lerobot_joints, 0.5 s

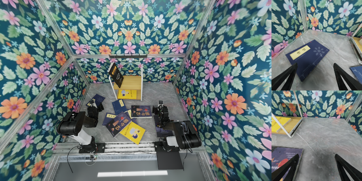R joints 7 78 11 45 4 1, 334 -279 85, 92 4 -40, 5 -100 2, 92. L joints 0 93 16 61 -14 -8, 367 349 79, 92 26 -31, 28 -96 4, 93. Camera -120 -48 891, 64 -1 -77, -2 -100 0
{"right_j1.pos": 6.5, "right_j2.pos": 78.2, "right_j3.pos": 10.8, "right_j4.pos": 44.8, "right_j5.pos": 3.7, "right_j6.pos": 0.7, "right_grip.pos": 97, "left_j1.pos": 0.0, "left_j2.pos": 93.3, "left_j3.pos": 15.6, "left_j4.pos": 61.3, "left_j5.pos": -14.4, "left_j6.pos": -8.2, "left_grip.pos": 98}

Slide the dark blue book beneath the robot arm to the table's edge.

{"right_j1.pos": 26.1, "right_j2.pos": 64.9, "right_j3.pos": 5.2, "right_j4.pos": 38.7, "right_j5.pos": 19.4, "right_j6.pos": -8.9, "right_grip.pos": 90, "left_j1.pos": -3.8, "left_j2.pos": 96.7, "left_j3.pos": 19.8, "left_j4.pos": 60.1, "left_j5.pos": -22.5, "left_j6.pos": -28.2, "left_grip.pos": 93}
